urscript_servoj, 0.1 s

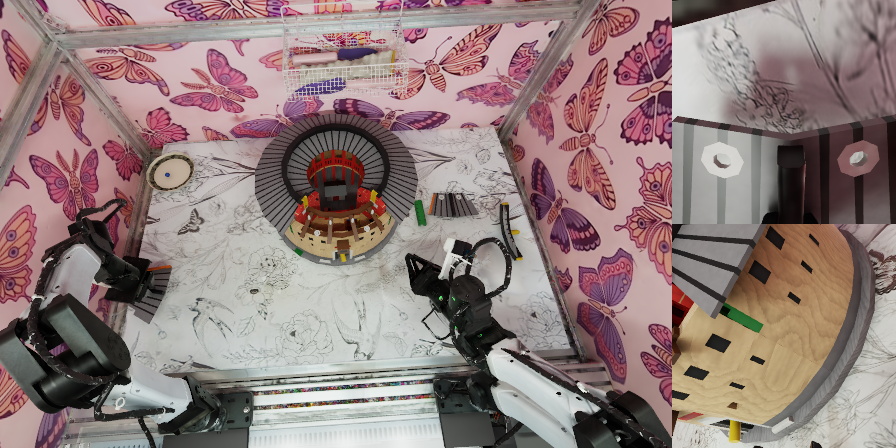R joints 22 61 8 33 -2 47, 287 -180 122, 86 38 -35, 3 -71 -70, 19. L joints 30 104 72 -59 0 -47, 272 459 67, -1 -2 -100, 97 -22 -1, 9. Camera 25 7 869, 44 -2 -90, -6 -100 -1
servoj([0.3899, 1.0570, 0.1340, 0.5840, -0.0268, 0.8266]) # right
rq_move(201) # right
servoj([0.5173, 1.8205, 1.2505, -1.0258, -0.0033, -0.8178]) # left
rq_move(231) # left

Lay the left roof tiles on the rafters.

rq_move(199) # right
servoj([0.4925, 1.7994, 1.2367, -1.0275, 0.0007, -0.8066]) # left
rq_move(255) # left
